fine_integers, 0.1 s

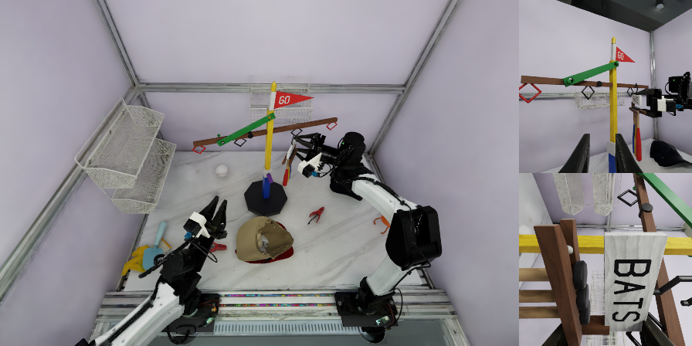R 441 -68 348, 42 91 1, -3 0 100, 57. L 210 180 337, 77 -40 50, -45 -89 -2, 24. Camera -130 74 885, 64 -2 -77, -1 -100 1
44122,-6832,34848,4096,19636,19766,5748,20991,17957,33732,13610,-3430,23614,2418

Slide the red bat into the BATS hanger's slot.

45684,-7110,32829,4255,19897,19909,4686,20980,17959,33758,13605,-3429,23616,2446
